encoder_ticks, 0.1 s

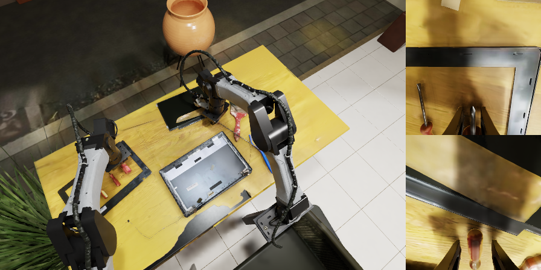R joints -1 134 106 -63 0 -21, 442 -297 13, -2 -1 -100, 33 -94 0, 38. L joints -21 145 125 -63 -7 -32, 492 123 14, 16 7 -98, 20 -98 -4, 22. Camera 117 -23 792, 34 -22 -91, -54 -84 0
2036,3575,3250,1335,2053,1814,38,1812,3702,3476,1333,1966,1685,22

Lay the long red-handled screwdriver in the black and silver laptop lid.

2036,3581,3235,1342,2052,1820,24,1809,3686,3492,1313,1974,1682,23
